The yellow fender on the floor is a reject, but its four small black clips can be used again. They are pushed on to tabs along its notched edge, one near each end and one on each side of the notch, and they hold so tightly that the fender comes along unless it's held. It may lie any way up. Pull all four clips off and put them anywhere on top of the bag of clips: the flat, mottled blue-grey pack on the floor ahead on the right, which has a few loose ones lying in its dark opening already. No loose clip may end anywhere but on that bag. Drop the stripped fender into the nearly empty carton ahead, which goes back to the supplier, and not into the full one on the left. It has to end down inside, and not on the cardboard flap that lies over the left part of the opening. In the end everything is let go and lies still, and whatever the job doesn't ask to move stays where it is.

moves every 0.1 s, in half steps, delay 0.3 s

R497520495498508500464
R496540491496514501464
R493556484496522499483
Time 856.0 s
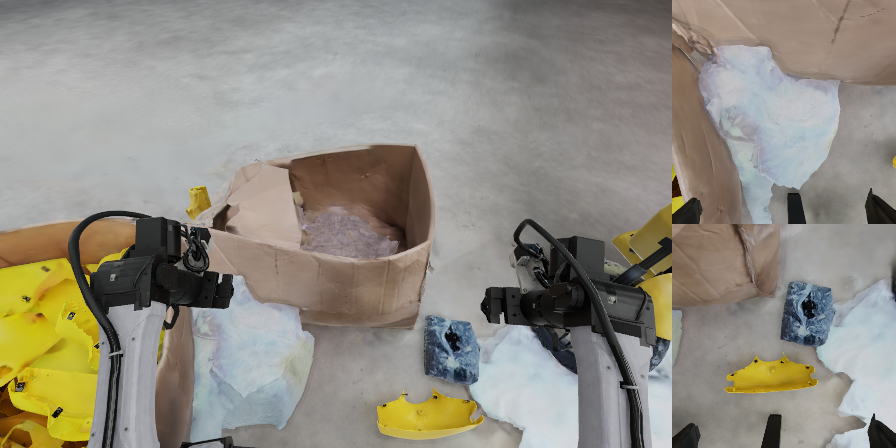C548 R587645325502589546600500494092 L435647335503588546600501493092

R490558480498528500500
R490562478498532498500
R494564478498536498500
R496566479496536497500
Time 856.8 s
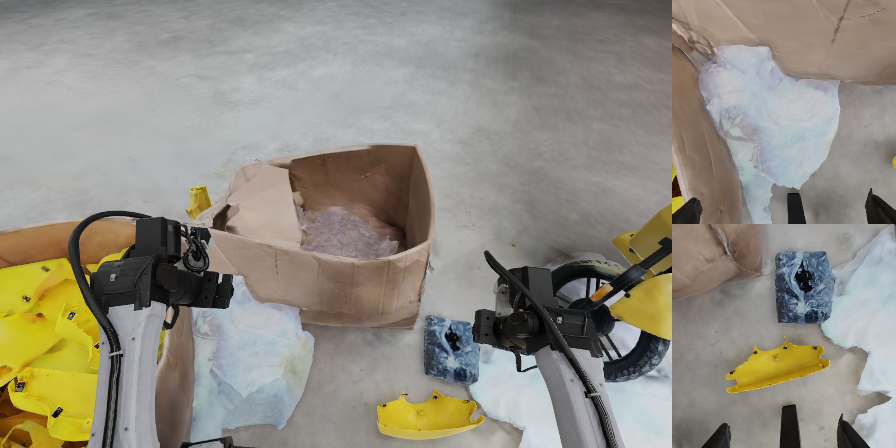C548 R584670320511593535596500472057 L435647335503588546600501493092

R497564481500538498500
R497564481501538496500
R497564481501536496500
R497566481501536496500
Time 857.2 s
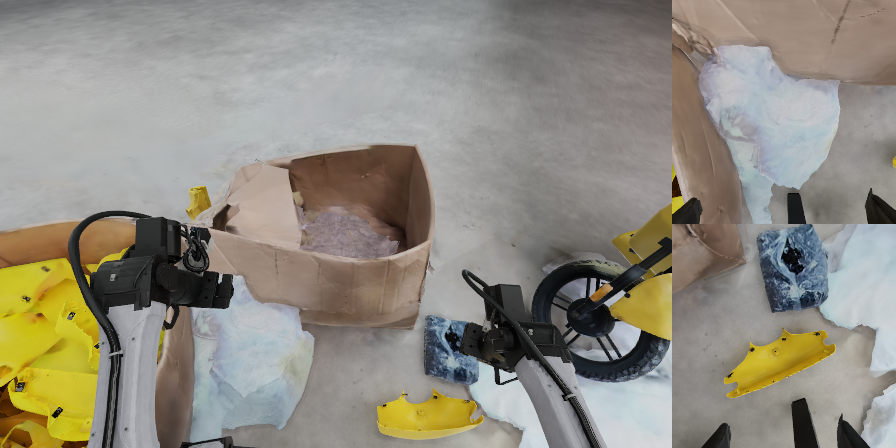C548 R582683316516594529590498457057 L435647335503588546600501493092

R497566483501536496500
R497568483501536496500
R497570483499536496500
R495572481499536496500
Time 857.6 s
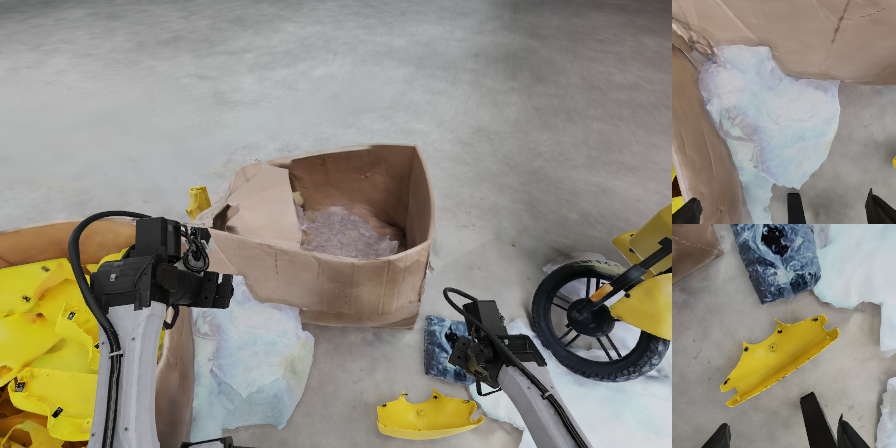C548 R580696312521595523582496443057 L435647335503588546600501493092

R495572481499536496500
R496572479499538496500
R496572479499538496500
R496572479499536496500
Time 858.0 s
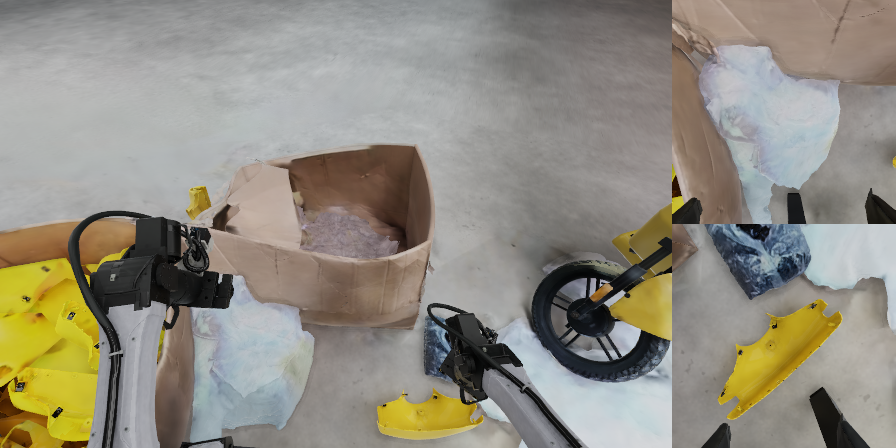C548 R579707310525595518573494432057 L435647335503589546600501493092

R496572479499536496500
R496572479499536496500
R496572479501536496500
R496572477501534496500
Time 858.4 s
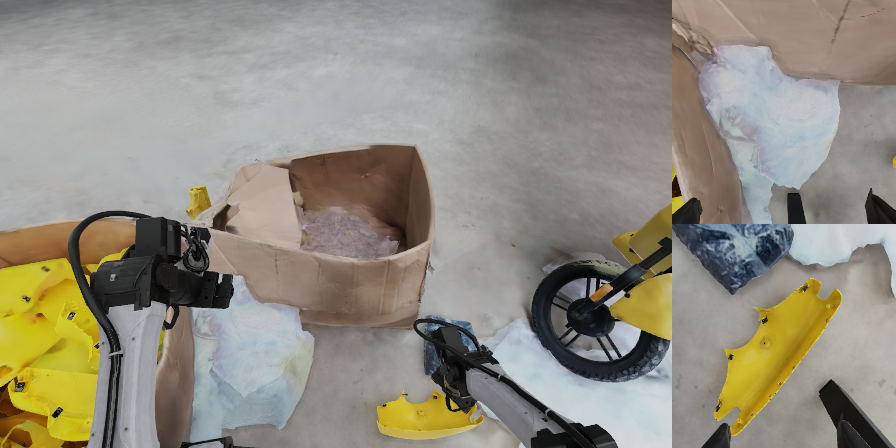C548 R577721306528596511561491421057 L435647335503589546600501493092

R497572475499534496500
R497572473497534493500
R495572475499534494500
R497572475499536496500
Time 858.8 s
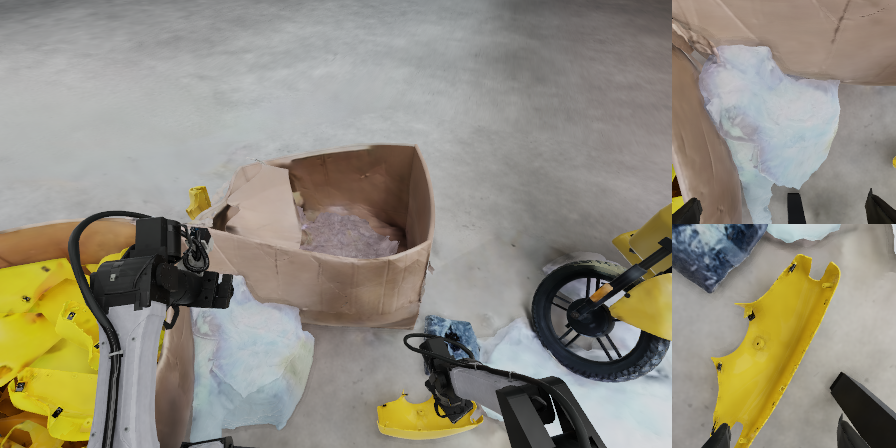C548 R576736302529596503545489411057 L435647335503589546600501493092

R499570475499536496500
R499546482501526496500
R497542483500524498500
R496540491502522498500
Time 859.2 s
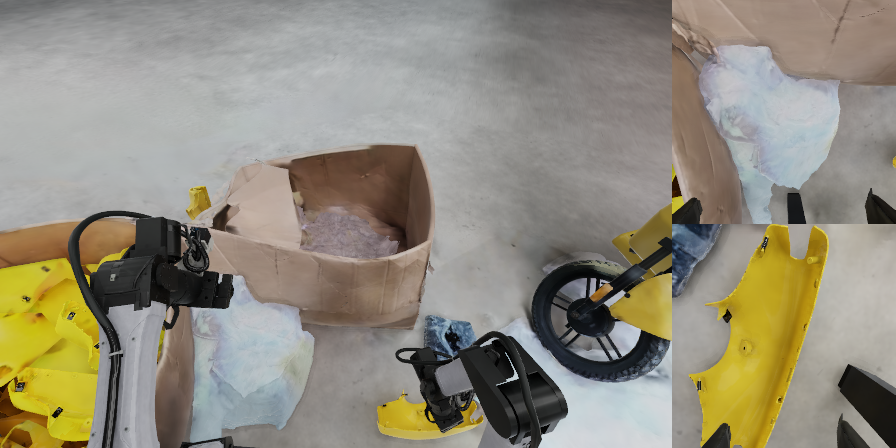C548 R575747299531595497532487406057 L435647335503589546600501493092

R496544487500520498500
R495532495502516498500
R496526501502514500500
R495524507504512501500
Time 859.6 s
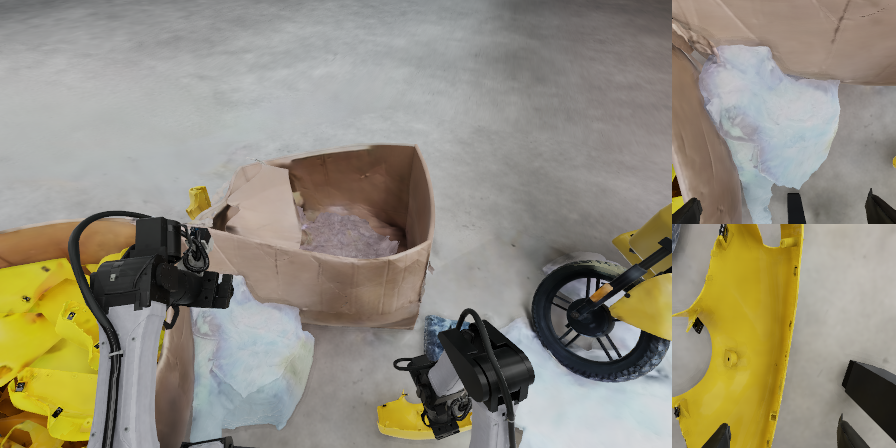C548 R575756294532594491518485403057 L435647335503589546600501493092

R496522511504512501500
R496520511504510501500
R497520514504510501500
R498520512504510501500
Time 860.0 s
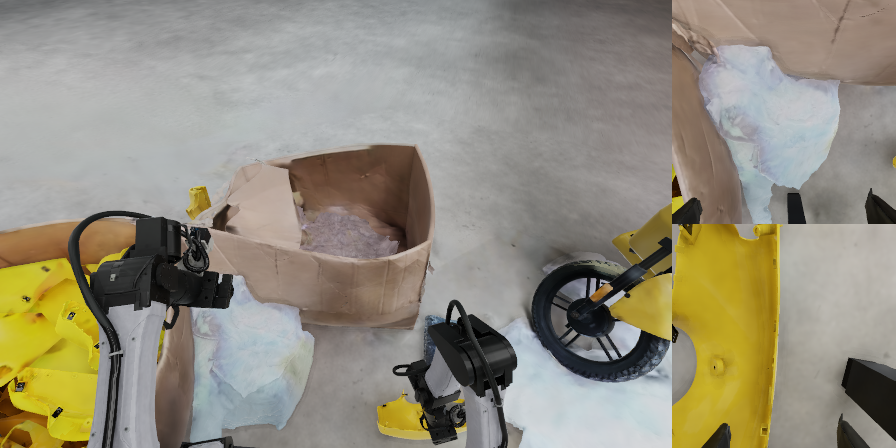C548 R575760292532594488512484402057 L435647335503589546600501493092

R498520512504510501500
R498514512504508501500
R497508514504506499500
R497504516504506499500
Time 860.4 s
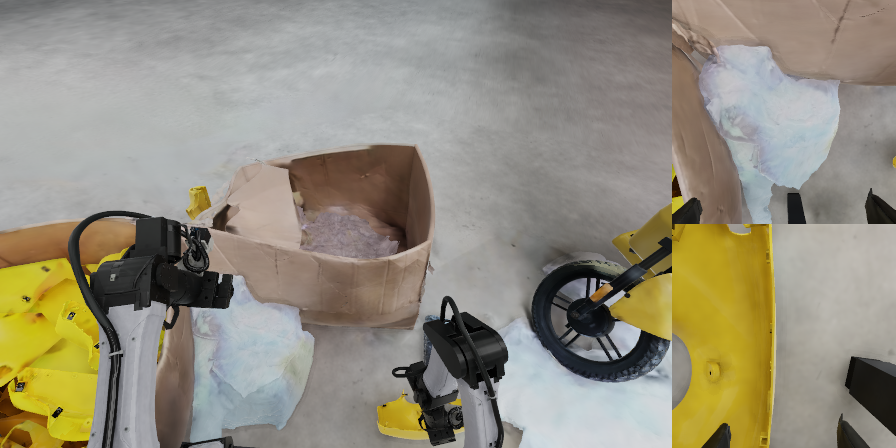C548 R575763292531594487509484402057 L435647335503589546600501493092

R499504516504504501500
R499504516
R499504514
R498504510
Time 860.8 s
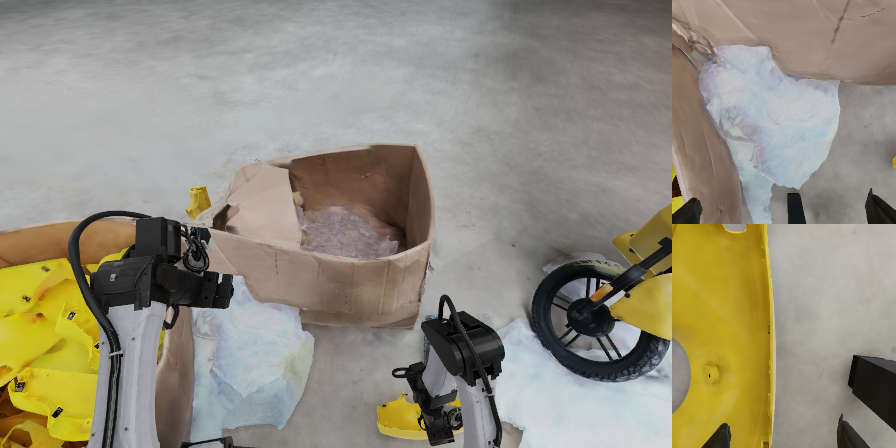C548 R575763292531594487507484402057 L435647335503589546600501493092

R499502506
hold
hold
hold
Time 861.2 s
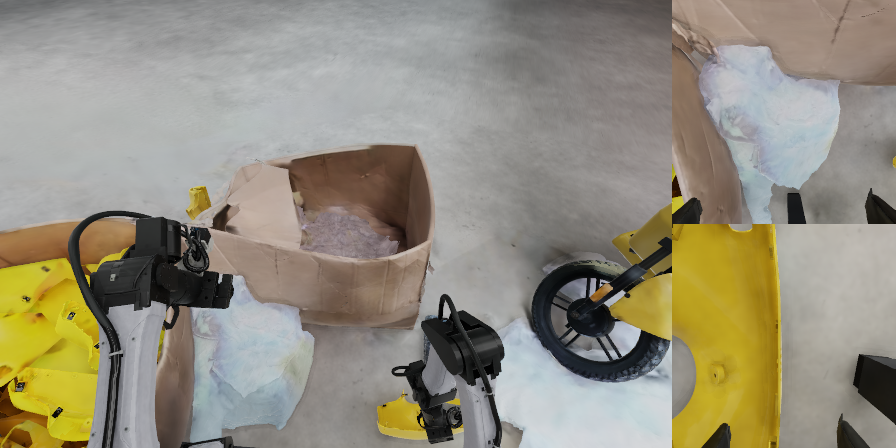C548 R575764293531594488507485401057 L435647335503589546600501493092

R497522504502500500495
R493542503502500500495
R495538495498500498494
R502532490496500497494
R503528496500500500494
R505528497500498500494
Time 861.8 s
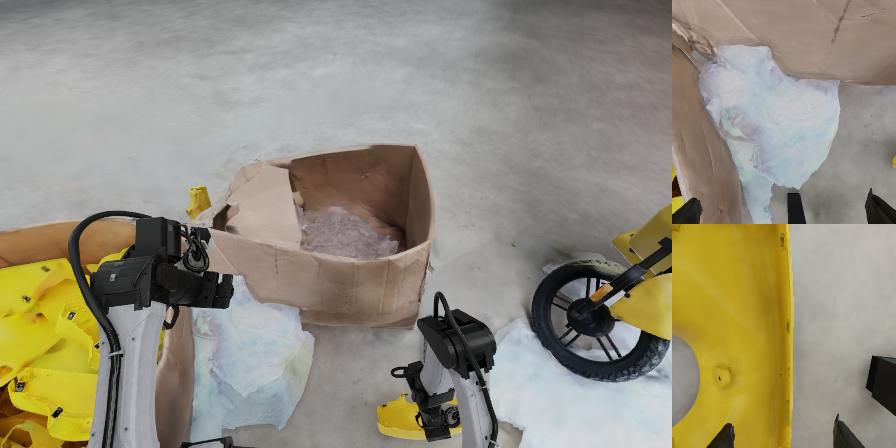C548 R575769294531594488505486401051 L435647335503589546600501493092

R505522493498498500494
R505516493496498499494
R505514495498496500494
R507514497498496500494
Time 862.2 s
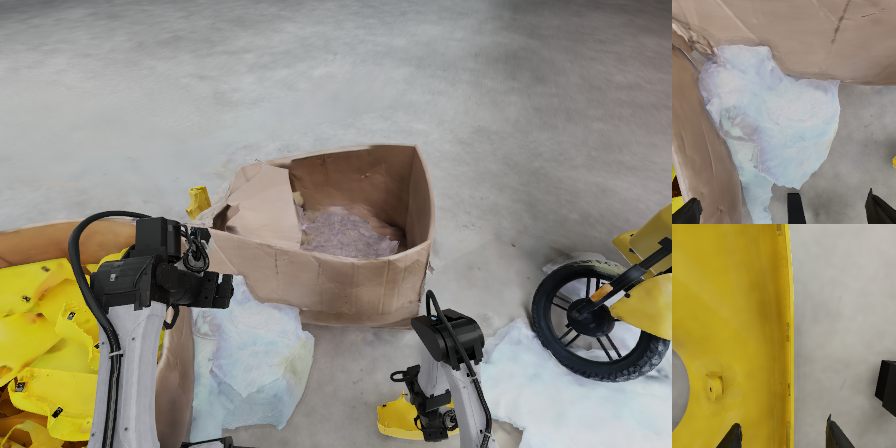C548 R575774294530595489504487401042 L435647335503589546600501493092

R507514493
R507514493
R507512495
R505506495
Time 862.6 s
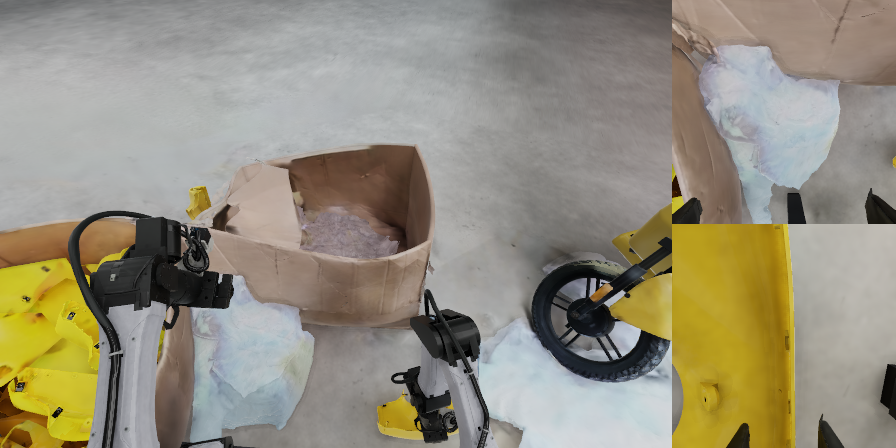C548 R576777293530595488504486401035 L435647335503589546600501493092

R505502495
R503500496
R503498496
R503498496
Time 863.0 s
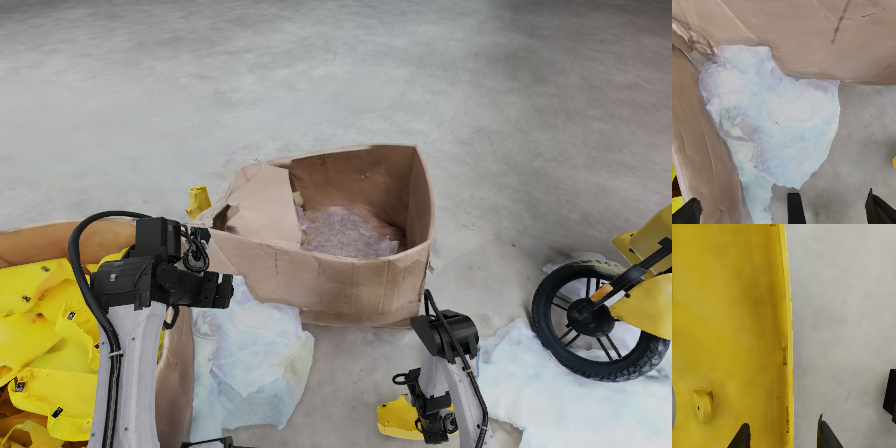C548 R576778293530595488504486401035 L435647335503589546600501493092

R503498496
R503498496
R503498496
R503498496
R503498496
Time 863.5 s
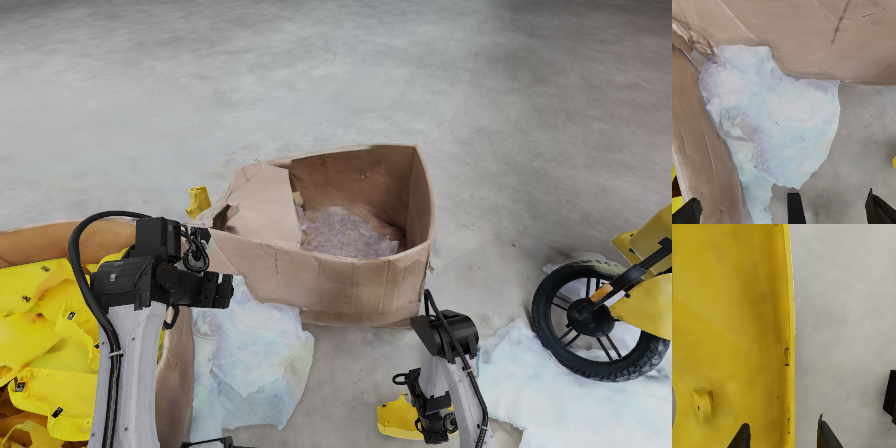C548 R576778293530595488505486401035 L435647335503589546600501493092

hold
R502500498500500498490
R502500500500500498490
R500500500500500498481
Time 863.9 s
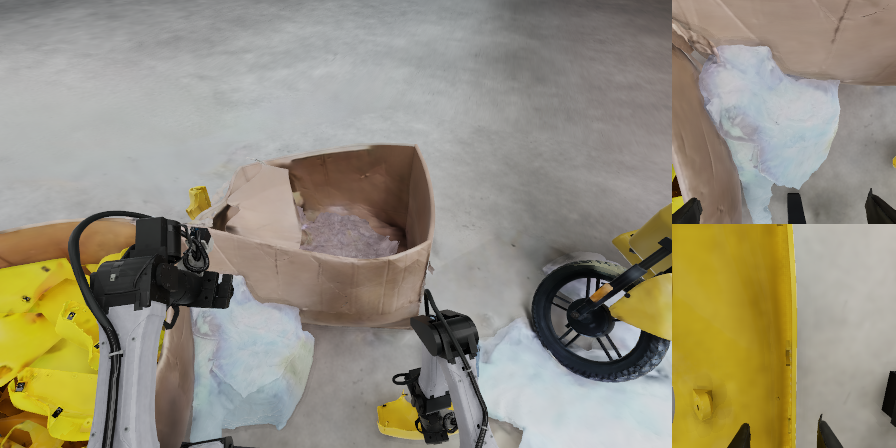C548 R576778293530595488506486401035 L435647335503589546600501493092

R500500498500500500483
R500500500500500500487
R498500500500500500491
hold
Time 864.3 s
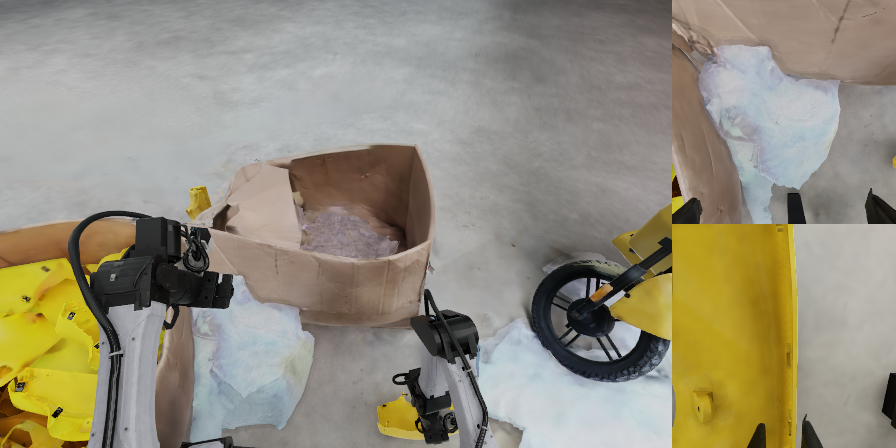C548 R577778293531594488506486401009 L435647335503589546600501493092

hold
hold
R500470500 L500500500500500500464
R500440500 L500500500500500500464
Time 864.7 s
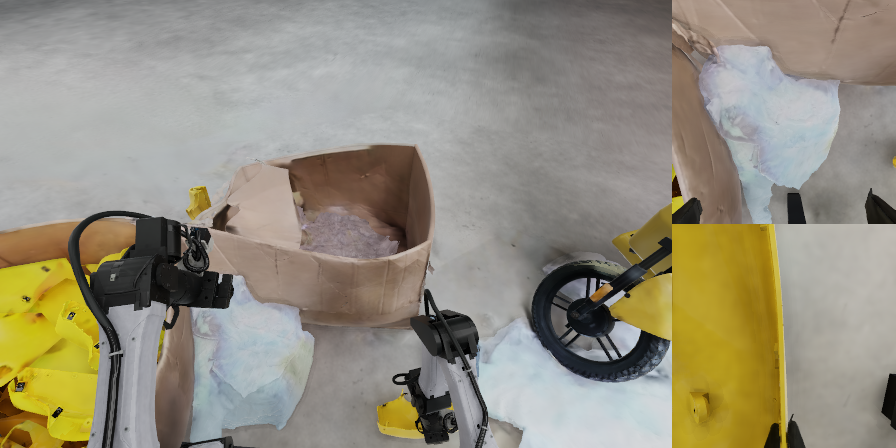C548 R577778293531594488506486401003 L435647335503589546600501493092

R497436506 L500500500500500500483
R490442519508496514498 L515516497498500498500
R488450518508490524498 L532532494499498494500
R481456513504482535498 L547546490498496491500
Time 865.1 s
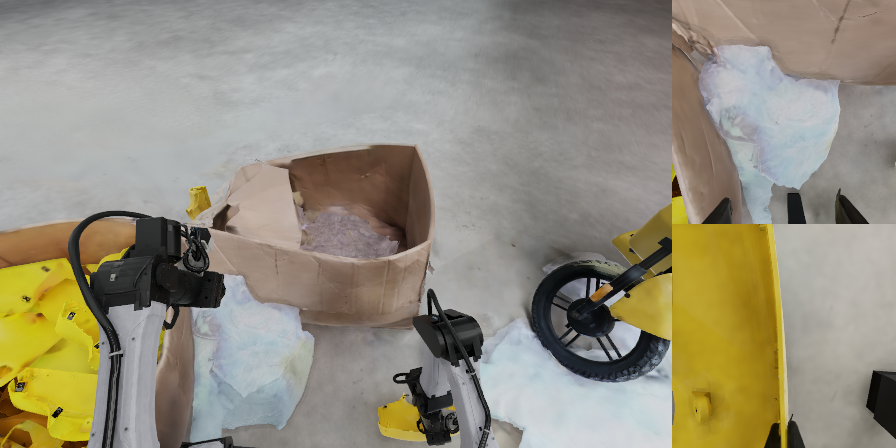C548 R577772292532594487506484401003 L435647335503589546600501493056

R473466511504476543498 L556546484498494489500
R463474511503472547498 L558546483498492489500
R457474514504468552498 L556548482496490489500
R451474523508468554498 L556548482494490489500
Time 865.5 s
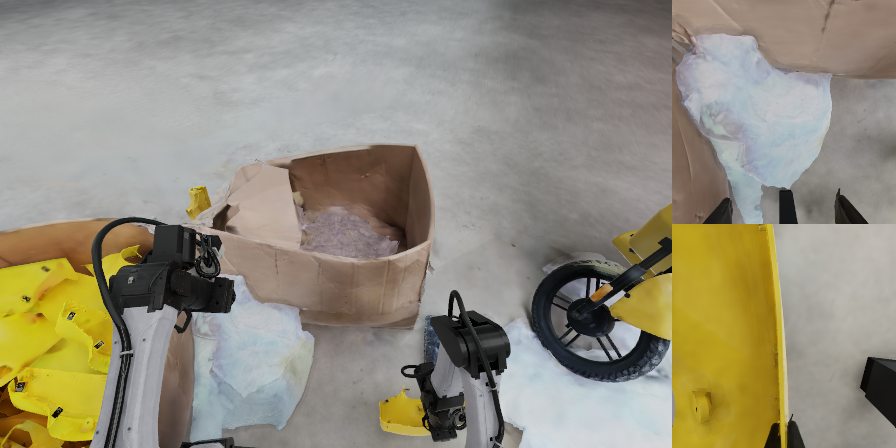C548 R577765293520597490511487401003 L442655334507590543600496492056

R448474525510466555498 L554548482494490489500
R445474520510466555498 L554548482494490487500
R443472520512466557498 L554548482494488487500
R442470526516468558498 L556546482492488486500
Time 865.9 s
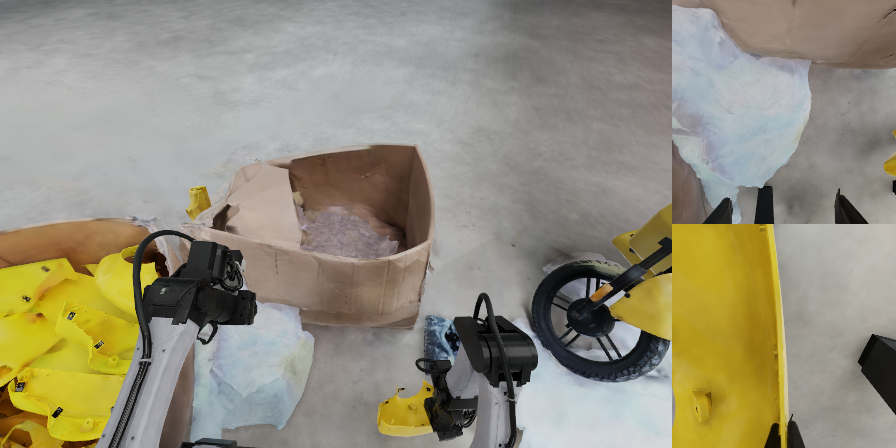C548 R572762294498600492525493403003 L452665331512592538599490493056

R443468534519468559498 L558546483492490488500
R443466544521470559498 L558548483492490488500
R443466544523470559498 L556550482490490488500
R444466540523470559498 L557552480490488488500
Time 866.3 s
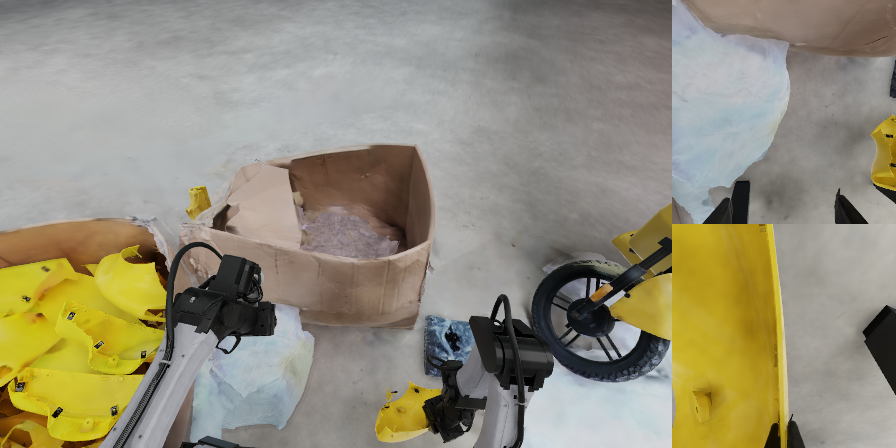C548 R567760293476596490538500407003 L462674328516593533599484496056

R443466532521470561498 L558554483488490488500
R442466526521472561498 L561556481486490487500
R443466530523474561498 L561558481486490487500
R443464530523476561498 L561560479486490487500
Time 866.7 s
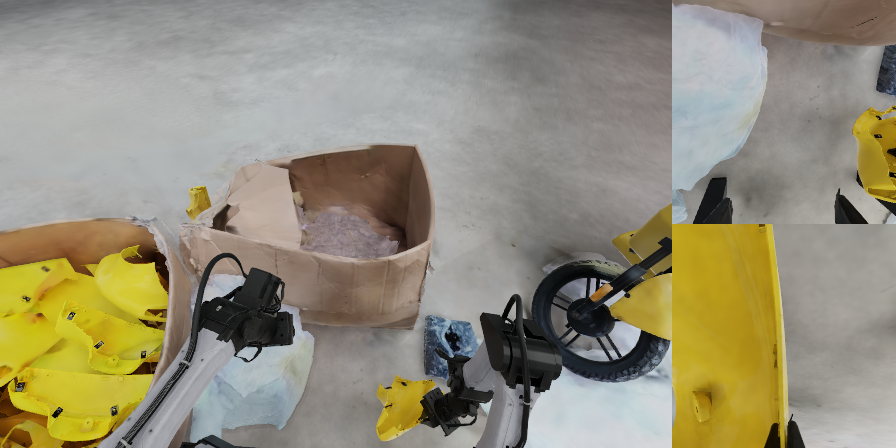C548 R561757296454588489548515413003 L472683326521593530598478499056

R445462530525478562498 L561560477485490485500
R447460533527480562498 L564560475483492484500
R449460533527480560498 L564558473483492484500
R449460533527482560498 L566558472482494486500
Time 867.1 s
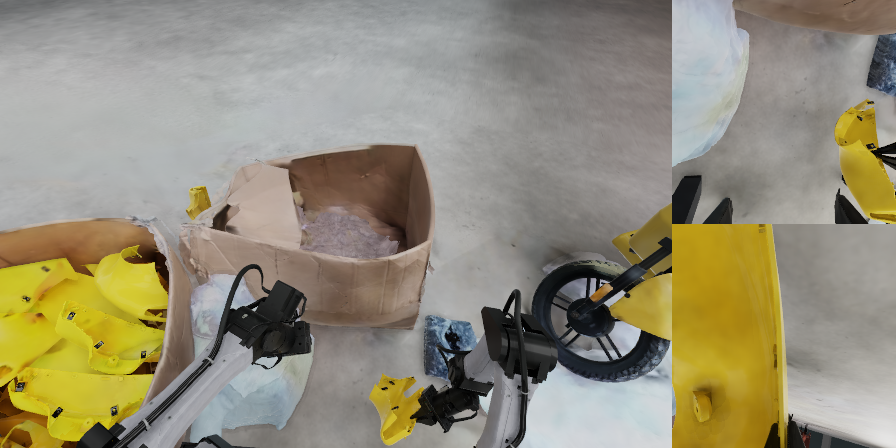C548 R554755297434574484553530420003 L482693324525593526596473503056

R451462533530484559498 L564560471482492486500
R451462533530488557498 L564560471482492486500
R451464532528488554498 L560562471482492486500
R454464530527490550498 L560560471482494486500
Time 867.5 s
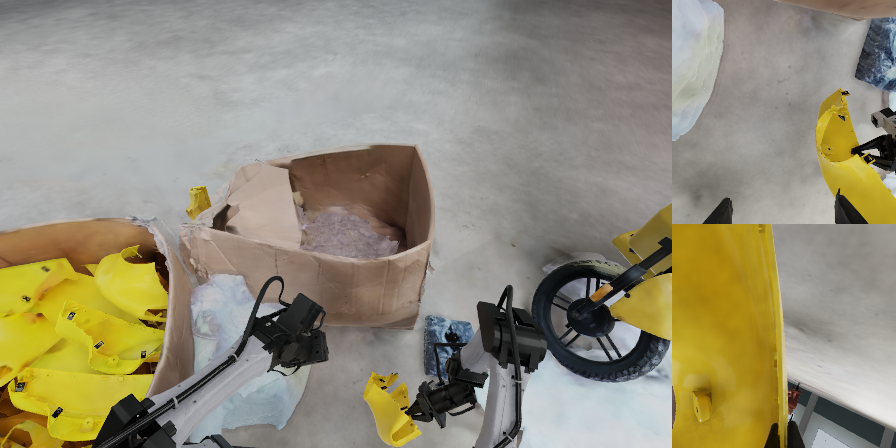C548 R548751299420556478551545427003 L492702321530593521594467507056

R460470531528494544498 L559560470482494486500
R470474529526498533498 L539542475485494491500
R479480527520502524498 L533538476485496493500
R484482521515506519498 L536534482487496492500
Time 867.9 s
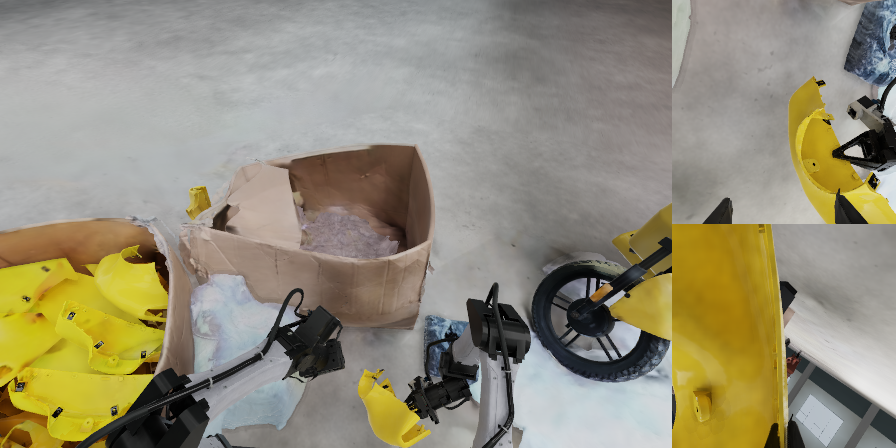C548 R543748300412539473546559434003 L503712318536592517592461511056

R486484520512506514498 L536538480487498492500
R487484516508506514498 L526532479489498494500
R489486516506506511498 L520526481489498494500
R491490515504506509498 L519522485491500494500
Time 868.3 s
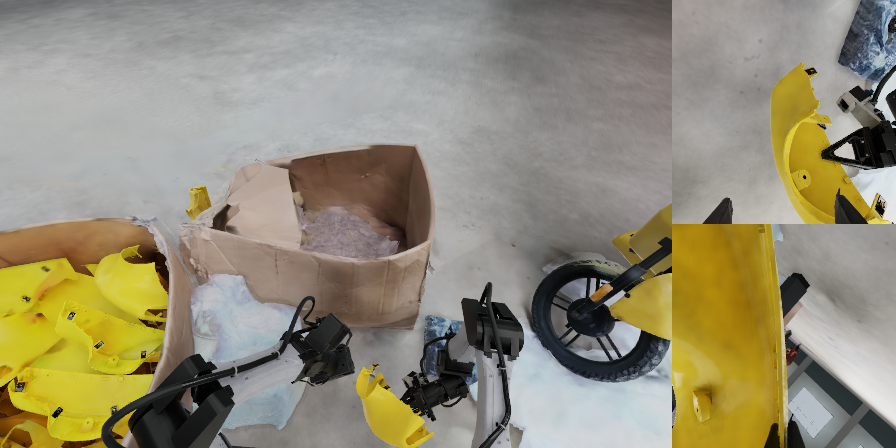C548 R542748301410535474543566439003 L508718317539591514590459516056

R494492511503504507498 L517524487491500494500
R495496505 L517522485493500497500
L515520485493500497500
L515518485493502497500
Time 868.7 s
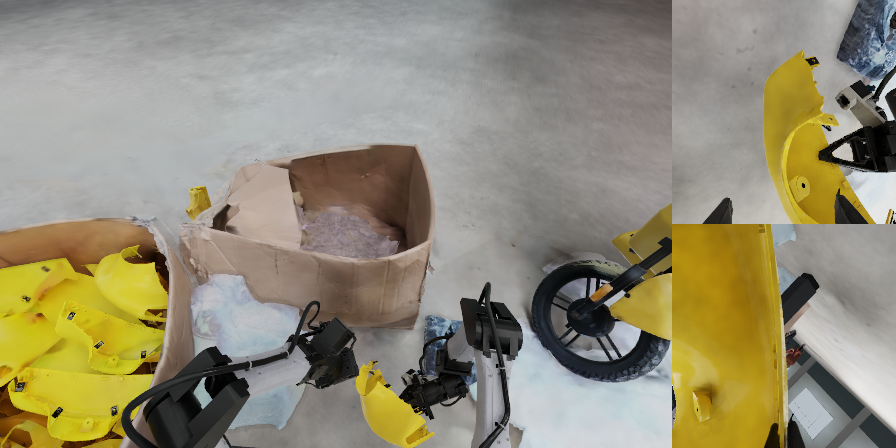C548 R540746303408531477539570440003 L510721316541590512589457518056

L515520487493502497500
L512516488493502497500
L510510488494502497500
L508504489
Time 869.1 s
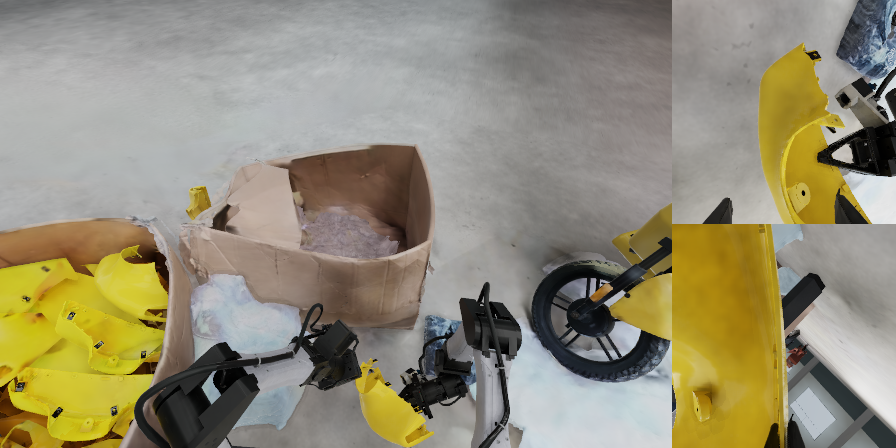C548 R540746303407530477538570440003 L512723316542590511588457519056

L508504491
L506504491
L506504489
L504504491
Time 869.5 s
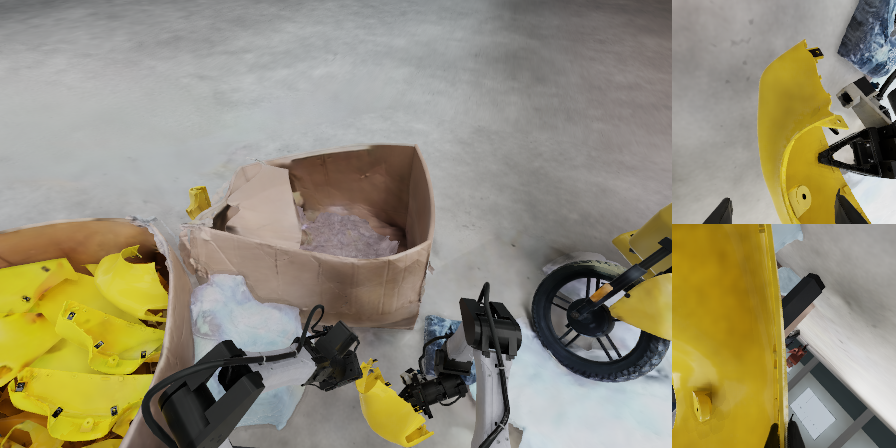C548 R540746303407530477538570440003 L513724315542590510588457520056

L503504494
hold
hold
hold
